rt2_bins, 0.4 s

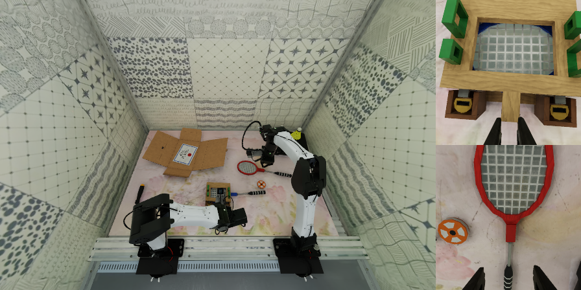R 401 -217 96, -1 1 -100, 98 -18 -2, 46. L 163 48 49, 58 7 -81, 2 -100 -7, 15. Camera -94 53 859, 63 0 -77, 0 -100 0

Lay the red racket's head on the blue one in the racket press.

0 128 128 128 128 127 129 126 126 128 122 130 115 128 255
